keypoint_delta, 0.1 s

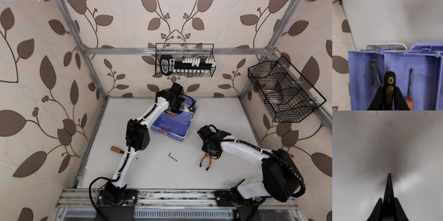R 258 817 361, 18 95 26, 86 -3 -50, 16. L 105 724 608, 50 81 30, -36 51 -78, 16. Camera 885, -1 77 64, 100 1 0

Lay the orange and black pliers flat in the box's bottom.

R500499501514498496487499511 L501501500507492512496508488
